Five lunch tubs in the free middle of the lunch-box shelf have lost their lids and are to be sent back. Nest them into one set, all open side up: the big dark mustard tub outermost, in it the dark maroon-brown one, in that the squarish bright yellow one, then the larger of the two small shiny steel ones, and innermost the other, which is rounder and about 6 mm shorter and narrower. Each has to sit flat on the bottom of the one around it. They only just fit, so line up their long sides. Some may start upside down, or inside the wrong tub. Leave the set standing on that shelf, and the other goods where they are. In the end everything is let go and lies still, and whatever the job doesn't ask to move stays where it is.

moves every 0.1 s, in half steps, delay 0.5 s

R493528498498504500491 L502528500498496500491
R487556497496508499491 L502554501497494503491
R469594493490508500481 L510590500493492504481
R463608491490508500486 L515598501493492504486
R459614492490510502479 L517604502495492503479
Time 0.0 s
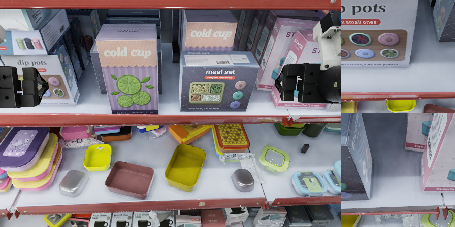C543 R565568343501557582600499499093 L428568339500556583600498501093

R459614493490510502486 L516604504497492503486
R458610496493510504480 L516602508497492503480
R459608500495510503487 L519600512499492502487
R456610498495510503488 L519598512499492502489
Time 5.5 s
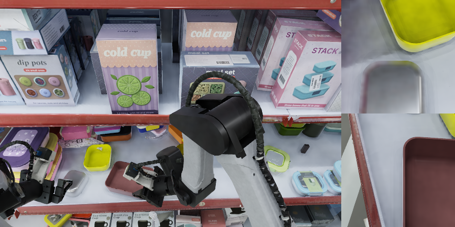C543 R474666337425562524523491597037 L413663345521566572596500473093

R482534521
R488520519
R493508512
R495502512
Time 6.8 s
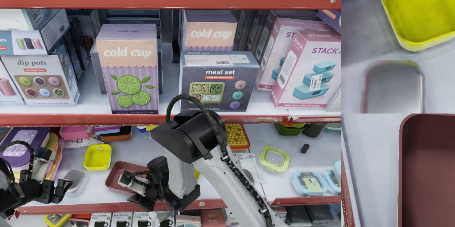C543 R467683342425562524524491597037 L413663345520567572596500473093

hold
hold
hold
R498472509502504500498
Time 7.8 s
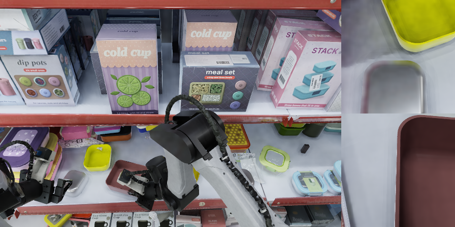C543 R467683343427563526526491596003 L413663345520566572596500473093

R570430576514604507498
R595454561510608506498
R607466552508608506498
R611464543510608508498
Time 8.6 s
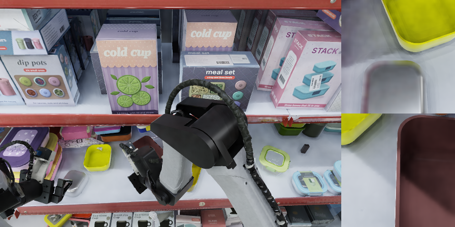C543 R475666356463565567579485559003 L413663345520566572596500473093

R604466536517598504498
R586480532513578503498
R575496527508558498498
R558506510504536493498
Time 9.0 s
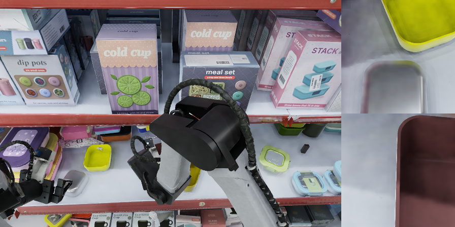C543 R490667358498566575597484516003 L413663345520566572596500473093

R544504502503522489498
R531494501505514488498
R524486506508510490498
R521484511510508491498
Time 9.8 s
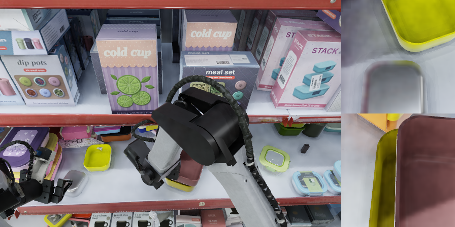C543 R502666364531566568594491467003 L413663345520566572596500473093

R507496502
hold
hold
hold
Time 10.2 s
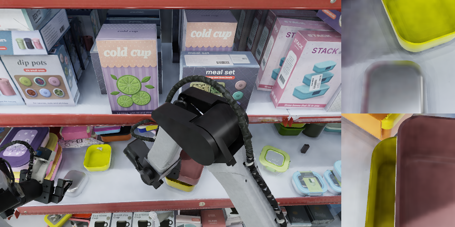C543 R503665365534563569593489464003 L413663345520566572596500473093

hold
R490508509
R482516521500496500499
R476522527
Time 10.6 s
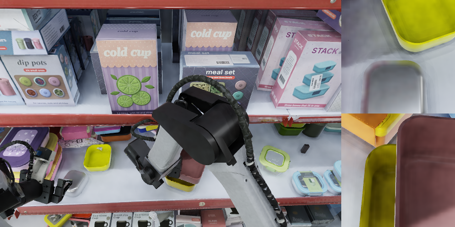C543 R504664366536562570592488463003 L413663345520566572596500473093

R478522528
R482526521503498503499
R485530514
R491548506
R493560506
R493554504501498504499
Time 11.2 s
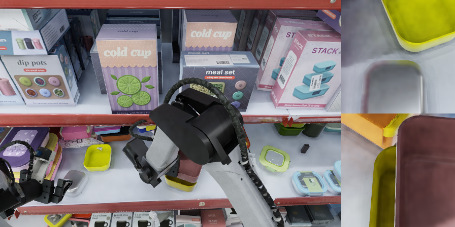C543 R503666368536561570592487464003 L413663345520566572596500473093

R495542503500498502499
R493520504
R493508506
R493502506
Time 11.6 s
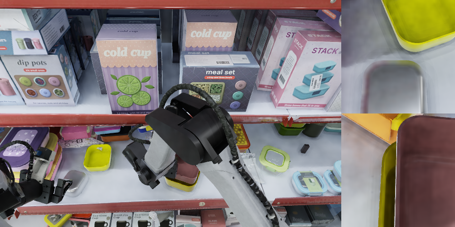C543 R502672370536561570592487464003 L413663345520566572596500473093

R493502504
R493502504
R493502504
R493502504
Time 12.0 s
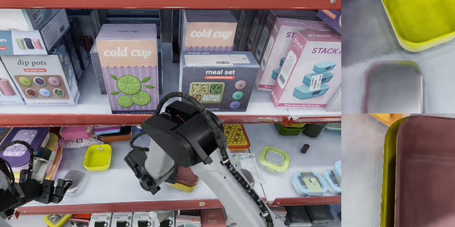C543 R502679369536561570592486464003 L413663345520566572596500473093

R493502504
R496502501499500502514
R499504496498500500509
R496488491496500501507
R489474482
R453462483493488506500
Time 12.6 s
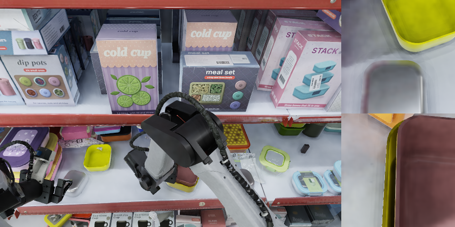C543 R502679370536561571592487464003 L413663345520566572596500473093

R414448486493480514500
R362450493495468522511
R329456499494458526511
R317468502493454529514
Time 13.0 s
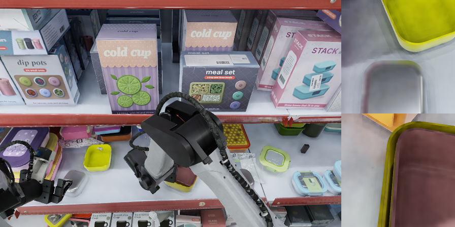C543 R502678370536560571592487464012 L413663345520566572596500473093

R320478497488452526509
R328488495487454524509
R333504489486454520505
R366518483487460514500
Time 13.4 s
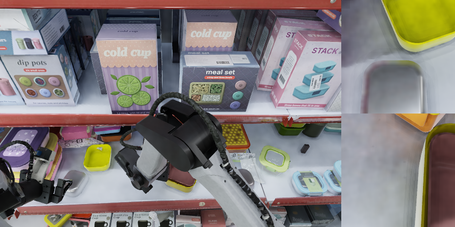C543 R490674370527562574596491472019 L413663345520566572596500473093

R396522480488468509500
R441522479489478505500
R469518481490486502500
R483516481490490500500
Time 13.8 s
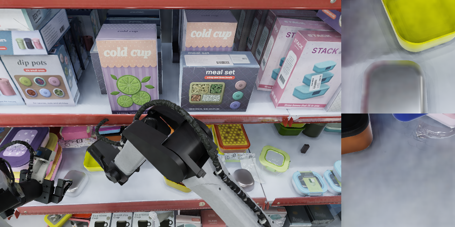C543 R461666373501562578599507493033 L413663345520566572596500473093

R487516482492492500500
R487516482492492500500
R487516482492492500500
R490514484492494500500
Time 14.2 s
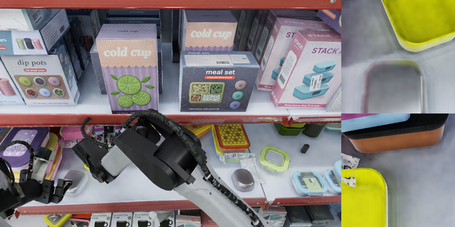C543 R447667373488563577599513505034 L413663345520566572596500473093

R491510488494496499500
R494504493
hold
hold
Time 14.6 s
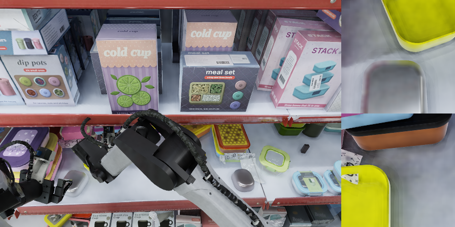C543 R446667373487564576599513506034 L413663345520566572596500473093

hold
hold
hold
hold
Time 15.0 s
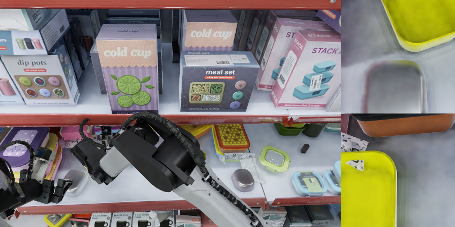C543 R445669371485566573599512509034 L413663345520566572596500473093

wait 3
R497518519500500498500
R493536539
R488558559
R493574565497500495500
R500574558497502495500
R498568544499500496500
R498550519
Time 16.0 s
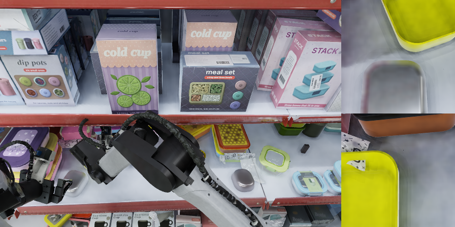C543 R444669372485566574599513508034 L413663345520566572596500473093

R498536509
R498518500
R497506503
hold
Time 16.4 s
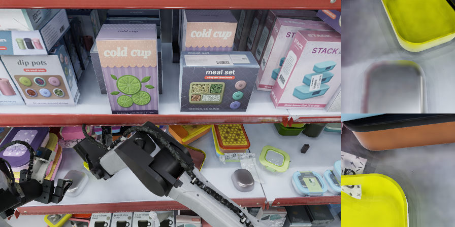C543 R441680382486565574599514506034 L413663345520566572596500473093

hold
hold
R500504500
R502504500
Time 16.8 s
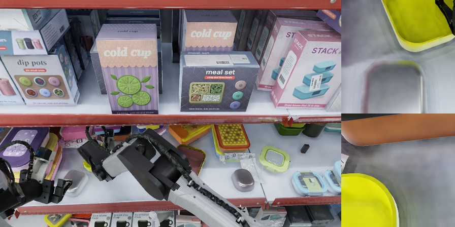C543 R441685384487566574599513506034 L413663345520566572596500473093

hold
R502502500500500498466
R502502500500500500466
R502502500498500500486
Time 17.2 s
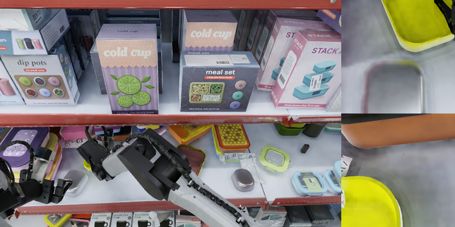C543 R441685384486566574599513506034 L413663345520566572596500473093

R502504500
hold
hold
R497468503503502503499
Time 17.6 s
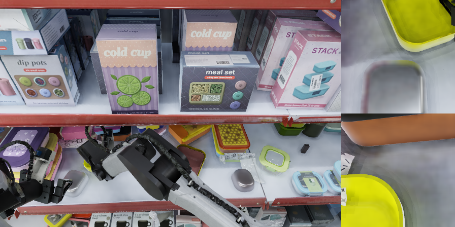C543 R441685384486566574599513507009 L413663345520566572596500473093

R494434508506502507499
R514412507509508510499
R533392508512512514499
R568392502514520515499
R592390504519526520499
R614392503522532521499
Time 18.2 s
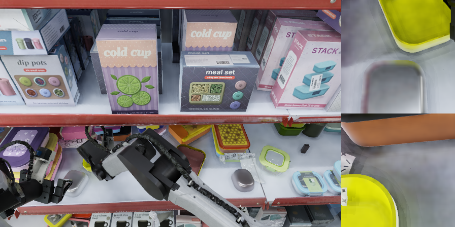C543 R441685384486566574599513507002 L413663345520566572596500473093

R620394502524534521499
R619392498524534521499
R616392494523534519499
R614390497523532519499
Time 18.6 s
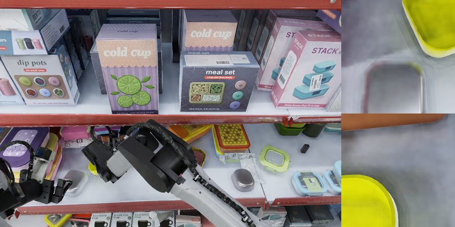C543 R450682378490569572599510504002 L413663345520566572596500473093

R615390499523532519499
R620398502523532517499
R622406503523532517499
R626432502522530513499
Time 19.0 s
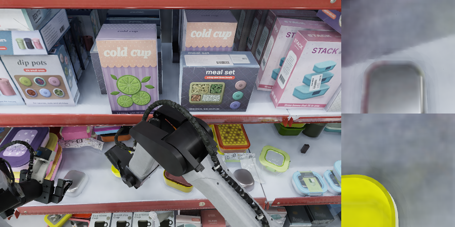C543 R474678372500569572599509492002 L413663345520566572596500473093

R630454501519530510499
R612478495514524505499
R591490492508520500499
R544478504511512503499
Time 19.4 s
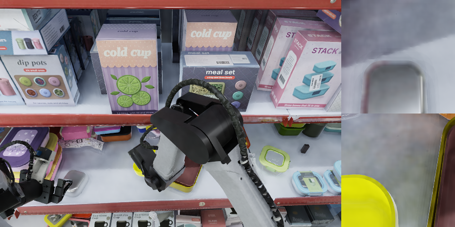C543 R496670366508569572597510479002 L413663345520566572596500473093

R514472513514506505499
R497470515514502505499
R497472515513502503499
R498474511511502503499
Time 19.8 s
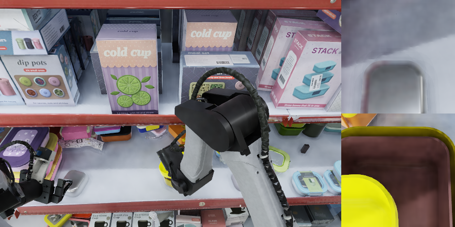C543 R518671362519570569593509465002 L413663345520566572596500473093

R500474510511502503499
R500476510511502502499
R498476511509502502499
R497478513509502502499
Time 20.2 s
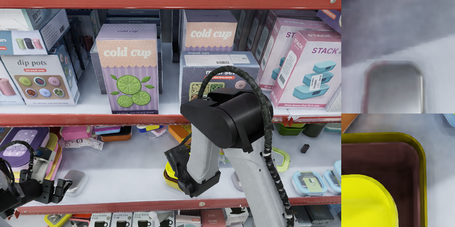C543 R522671362521569569592510462002 L413663345520566572596500473093

R500482508506502501499
R503492503
R503500497
R503504497
